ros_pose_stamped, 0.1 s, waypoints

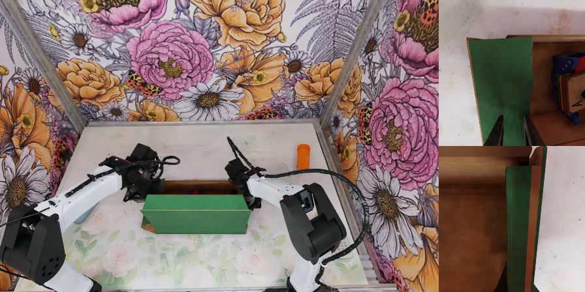R 302 -163 30, 15 -1 -99, -2 -100 1, 8. L 303 147 108, 17 -19 -97, -5 -98 18, 21. Camera -119 -69 897, 63 -1 -77, -2 -100 0
right_pose: {position: {x: 0.3017, y: -0.1628, z: 0.0296}, orientation: {x: 0.997, y: -0.011, z: 0.077, w: 0.004}}
right_gripper: {position: 0.0082}
left_pose: {position: {x: 0.3033, y: 0.1465, z: 0.1083}, orientation: {x: 0.992, y: -0.015, z: 0.086, w: 0.093}}
left_gripper: {position: 0.0207}

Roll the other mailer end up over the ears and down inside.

right_pose: {position: {x: 0.3014, y: -0.1628, z: 0.0296}, orientation: {x: 0.996, y: -0.011, z: 0.084, w: 0.007}}
right_gripper: {position: 0.0000}
left_pose: {position: {x: 0.3130, y: 0.1635, z: 0.0940}, orientation: {x: 0.992, y: 0.006, z: 0.097, w: 0.078}}
left_gripper: {position: 0.0573}
